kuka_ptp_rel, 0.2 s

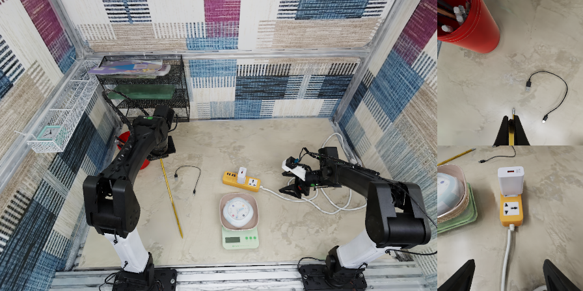R joints -3 90 48 -28 -51 -63, 311 -194 97, 25 76 -60, 94 -35 -4, 75. L joints -11 101 94 -67 -15 -28, 389 277 187, 30 21 -93, 35 -93 -10, 5. Camera -140 62 875, 64 -1 -77, -3 -100 -1

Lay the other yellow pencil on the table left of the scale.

R: GRIP(75.9)
L: PTP_REL {A1 -0.41, A2 7.34, A3 -1.38, A4 0.25, A5 6.93, A6 -1.57}
L: GRIP(0.0)
